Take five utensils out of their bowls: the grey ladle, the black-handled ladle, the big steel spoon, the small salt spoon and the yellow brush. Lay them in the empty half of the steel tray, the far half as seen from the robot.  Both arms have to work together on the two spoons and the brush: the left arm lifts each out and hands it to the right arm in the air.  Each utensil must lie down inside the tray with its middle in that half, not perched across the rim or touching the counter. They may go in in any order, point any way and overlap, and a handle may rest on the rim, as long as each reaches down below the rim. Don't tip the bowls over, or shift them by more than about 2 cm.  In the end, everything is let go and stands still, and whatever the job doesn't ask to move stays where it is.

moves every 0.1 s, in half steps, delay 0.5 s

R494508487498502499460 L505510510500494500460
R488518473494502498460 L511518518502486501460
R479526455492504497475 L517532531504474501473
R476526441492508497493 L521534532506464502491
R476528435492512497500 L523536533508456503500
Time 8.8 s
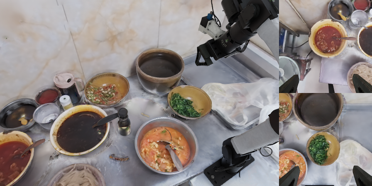C547 R559604383476588541588501548092 L389602289474586544587501550092

R478532433492516497500 L519536532508450503500
R480536434491518497500 L516538533509446503500
R480536434491518495500 L514538534509446505500
R480536434491518495500 L513542536509444505500
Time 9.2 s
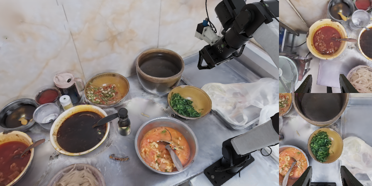C547 R557608379478591536587502549048 L391607294472586542585501553046

R480536436491520497500 L510546537507444504500
R481536437491522497500 L510546539509444505500
R481536439491522497500 L509542541511444506500
R481536439491522497500 L511542542513446506500
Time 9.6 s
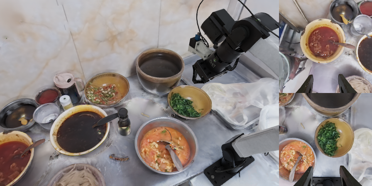C547 R551615367481593531588502548047 L397614302464585539574501567044

R481536439491522497500 L513542542513446506500
R481536439491522497500 L514538545514448509500
R479536438491522497500 L515534548514448509500
R479538438491522497500 L516526552518448508500
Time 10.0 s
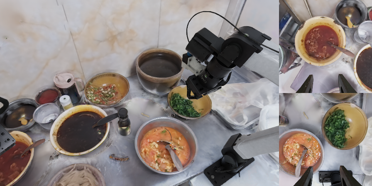C547 R546622356486596525589501546047 L402623309455584530558502581044

R476542439491522495500 L515522554520450509500
R474542440491522497500 L517524555520450509500
R470542439491522497500 L520526553518450508500
R471542435489520496500 L521530556520452509500
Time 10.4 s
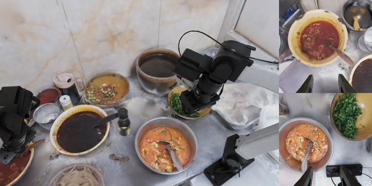C547 R542629345490598519591501542047 L406633315448583518538504592044

R473540438487518495500 L520528553520454509500
R482528454488516498500 L514514541518464508500
R486522459490514499500 L511508536518470508500
R486520461492512499500 L510506533516474508500
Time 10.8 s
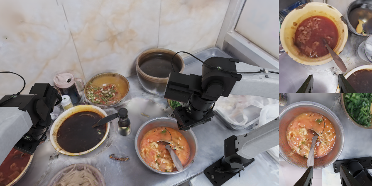C547 R538635334495599514593499537047 L410641323443582507517503599044

R486522461492510499500 L510508533514478509500
R490520467492508497500 L509510529510482508500
R494514475494508498500 L507504522508486507500
R493510478496506499500 L508500520509488505500
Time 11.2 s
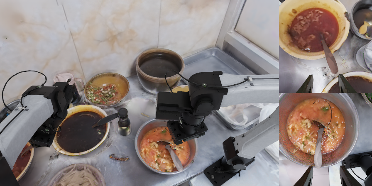C547 R534641326498600510595499532047 L413647330440580498497500600044

R492510480496506499500 L508500520509490505500
R492512480496504499500 L508502520507492504500
R493512478494504500500 L509504518506492506500
R494512479494504498500 L509506518504492506500
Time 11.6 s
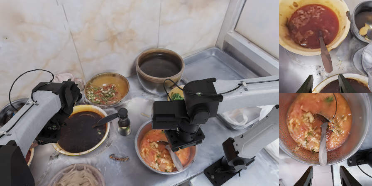C547 R532644321499600507596499529047 L414650333439579494486497599044

R498508482 L507502515505494504500
R498506487 L504498514505496504500
R499504491 L503494510505498504500
R498502493 L503494510505498504500
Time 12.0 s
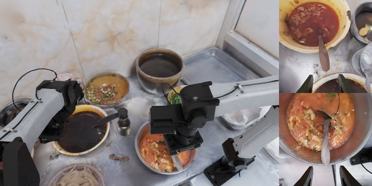C547 R531646319500600506596499527047 L415651335439579492481495598044

R498502493 L503496510
R500502494 L503496510
R499502496 L502498505
hold
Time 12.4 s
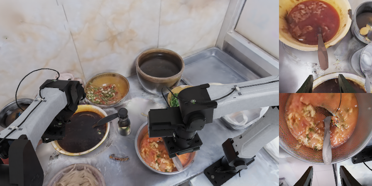C547 R530646317501600504597498526047 L416652336439578491478494597044

hold
hold
hold
hold
